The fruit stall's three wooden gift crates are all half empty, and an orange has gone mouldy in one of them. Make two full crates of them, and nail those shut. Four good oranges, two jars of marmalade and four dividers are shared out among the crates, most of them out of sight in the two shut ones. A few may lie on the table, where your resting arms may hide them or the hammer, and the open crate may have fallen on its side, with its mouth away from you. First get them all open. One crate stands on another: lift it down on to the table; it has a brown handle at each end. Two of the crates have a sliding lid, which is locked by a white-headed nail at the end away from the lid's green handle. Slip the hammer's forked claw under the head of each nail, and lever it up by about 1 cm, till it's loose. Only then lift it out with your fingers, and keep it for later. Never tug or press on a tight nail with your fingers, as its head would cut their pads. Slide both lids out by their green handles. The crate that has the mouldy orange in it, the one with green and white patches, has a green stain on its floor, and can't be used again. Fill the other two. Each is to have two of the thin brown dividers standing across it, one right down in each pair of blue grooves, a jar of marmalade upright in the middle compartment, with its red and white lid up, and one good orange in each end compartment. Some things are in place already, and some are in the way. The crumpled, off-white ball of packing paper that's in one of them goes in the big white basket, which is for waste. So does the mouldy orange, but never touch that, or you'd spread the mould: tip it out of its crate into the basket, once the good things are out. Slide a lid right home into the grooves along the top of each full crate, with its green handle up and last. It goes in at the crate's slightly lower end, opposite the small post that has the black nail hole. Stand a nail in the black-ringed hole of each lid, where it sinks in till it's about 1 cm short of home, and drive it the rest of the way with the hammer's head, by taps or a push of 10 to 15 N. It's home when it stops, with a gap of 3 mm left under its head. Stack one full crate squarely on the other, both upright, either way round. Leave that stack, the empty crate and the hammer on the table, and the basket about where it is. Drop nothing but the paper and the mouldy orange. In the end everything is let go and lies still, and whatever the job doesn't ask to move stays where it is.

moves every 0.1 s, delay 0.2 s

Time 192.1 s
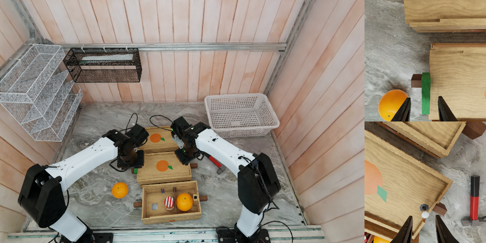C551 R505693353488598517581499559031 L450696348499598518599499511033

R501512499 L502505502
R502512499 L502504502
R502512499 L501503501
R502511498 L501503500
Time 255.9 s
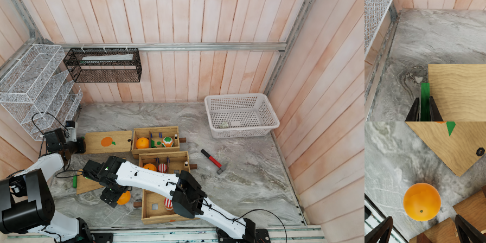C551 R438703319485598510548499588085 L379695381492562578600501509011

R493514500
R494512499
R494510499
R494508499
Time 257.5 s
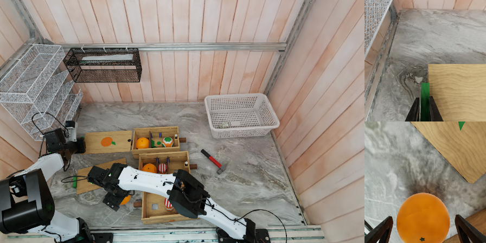C551 R437712319482598510548500588085 L379695381492562578600501509011

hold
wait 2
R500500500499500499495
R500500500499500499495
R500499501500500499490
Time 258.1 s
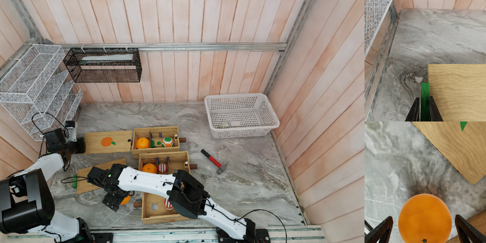C551 R436712318482598510548500588083 L379695381492562578600501509011

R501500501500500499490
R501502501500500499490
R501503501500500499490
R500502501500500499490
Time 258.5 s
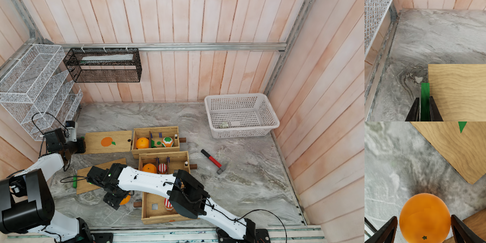C551 R436712318482598510548500588070 L379695381492562578600501509011

R500503501500500499490
R500503500500500499490
R501506500499500499490
R501507500499500499495
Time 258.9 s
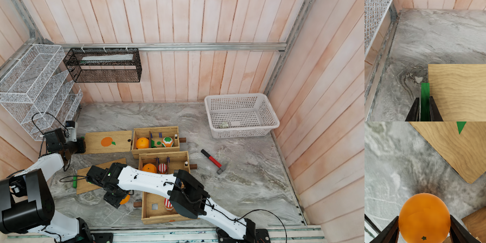C551 R436710319482598510548500588064 L379695381492562578600501509011

R501507500500500499495
R501506500500500499495
R501506500500500499505
R501506500
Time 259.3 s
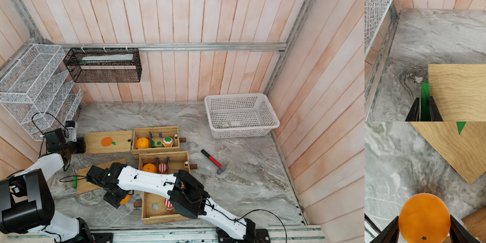C551 R436711319482598510548500588064 L379695381492562578600501509011

R501506500
R501505500
R500503500
hold
hold
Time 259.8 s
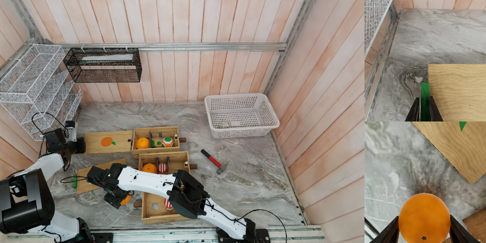C551 R437712318483598510548499588064 L379695381492562578600501509011

R508488498499499496500
R516476496498498493500
R515454498500494494500
R512437501501491498500
R517430508503487501500
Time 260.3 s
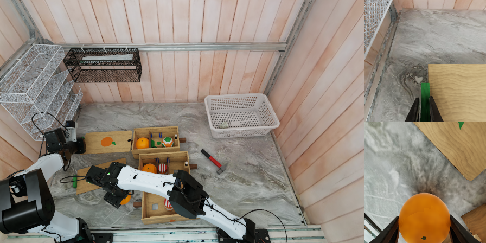C551 R438707318485598509547499588064 L379695381492562578600501509011

R527432511504485500500
R544444520504484496500
R552442528504484497500
R563450528503484495500
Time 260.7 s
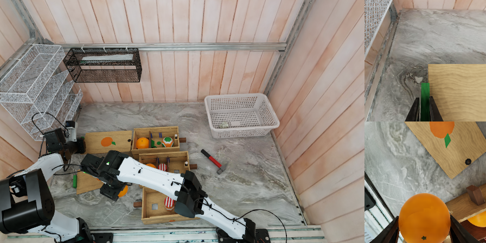C551 R440690322481598511536497593064 L379695381492562578600501509011

R570455525502483494500
R570466524501482493500
R565475527500481494500
R561489530500481495500
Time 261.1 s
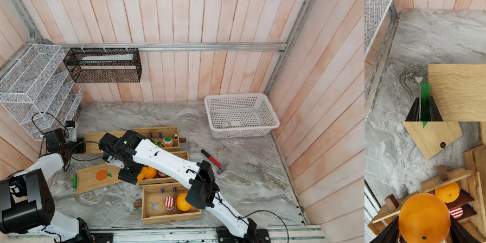C551 R460681333489599510524493597064 L379695381492562578600501509011

R560498530500480496500
R558506527499480497500
R552509526500480500500
R539511519500482501500
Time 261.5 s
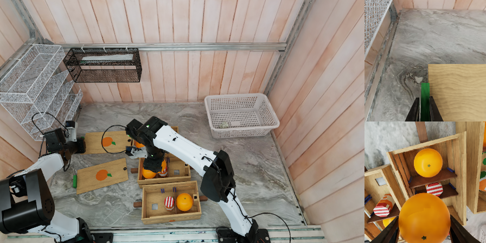C551 R481685344499600504510496599064 L379695381492562578600501509011

R527512512500483502500
R513506506500486503500
R506501501501489504500
R501491499502493505500
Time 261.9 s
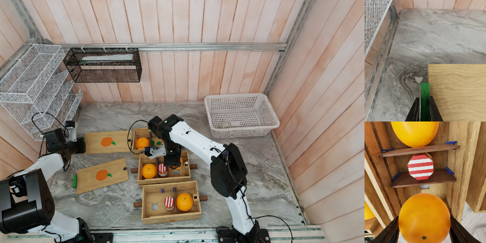C551 R494695350503600499498501600064 L379695381492562578600501509011

R500487497502495504500
R500482497502497504500
R501481497501498504500
R501481496501498504500
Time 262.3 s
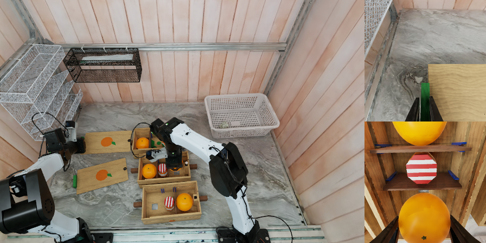C551 R493698351502600500493500600064 L379695381492562578600501509011

R502481496501498503500
R502483496501499503500
R502489497
R502496498
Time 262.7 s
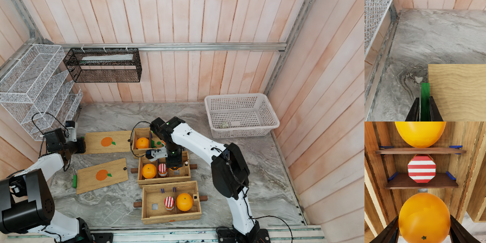C551 R493694351499600501491498600064 L379695381492562578600501509011

hold
hold
hold
hold
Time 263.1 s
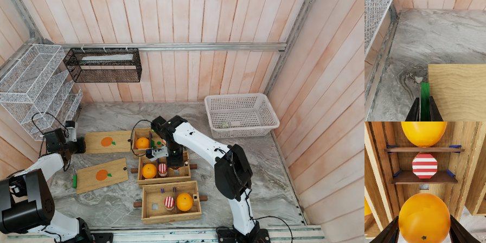C551 R494693350498600501491499600064 L379695381492562578600501509011

hold
R498508503
R496514505501501501500
R497522505
R499529503
R500532502
R498530502
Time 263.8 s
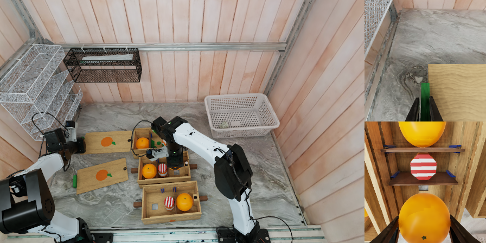C551 R494697350498600501491499600064 L379695381492562578600501509011

R497525503500500500500
R497523503
R498522502
R500525500
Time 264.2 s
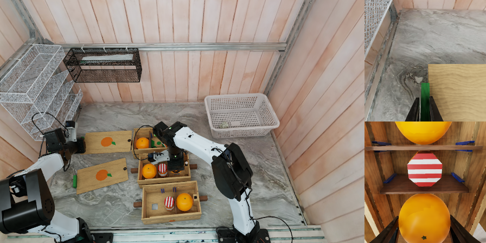C551 R494702350497600502492498600064 L379695381492562578600501509011

R500525500
R499524500
R500521500
R501521499
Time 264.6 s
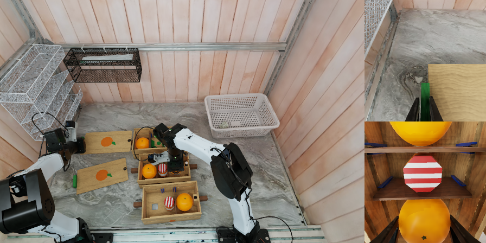C551 R494705351497600502492498600064 L379695381492562578600501509011

R501521498
R501520498
R501517498
R500515499
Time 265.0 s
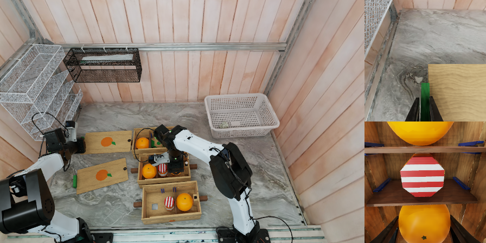C551 R494707350497600502492498600064 L379695381492562578600501509011

R501515498498500498500
R501515498498500497500
R501515498498500497500
R501513498
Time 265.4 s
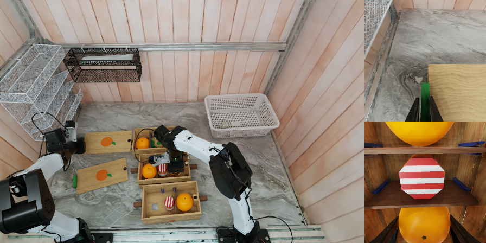C551 R494708351497600502492498600064 L379695381492562578600501509011

R501507499
R500502499
hold
hold
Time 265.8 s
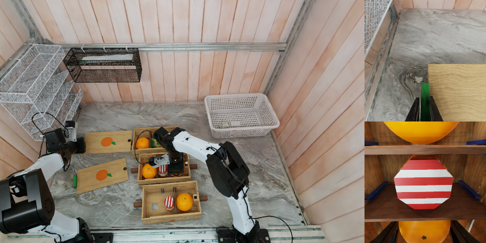C551 R494711350499600500492500600064 L379695381492562578600501509011

R501500500500501500514
R502500500500501500507
hold
hold
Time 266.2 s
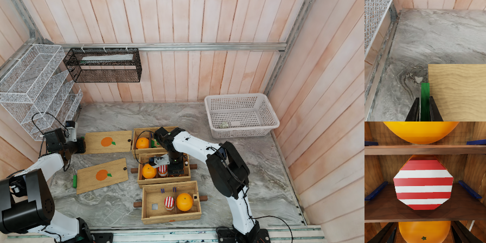C551 R494711350499600500492500600074 L379695381492562578600501509011

hold
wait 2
R503483497499500498500
R507467494497501497500
R504452498500506498500
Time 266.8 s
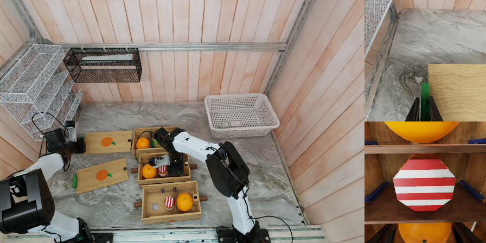C551 R494711350499600500492500600071 L379695381492562578600501509011

R502443502502510500500
R503446501505520501495
R505449500508528502495
R507456499509535503490
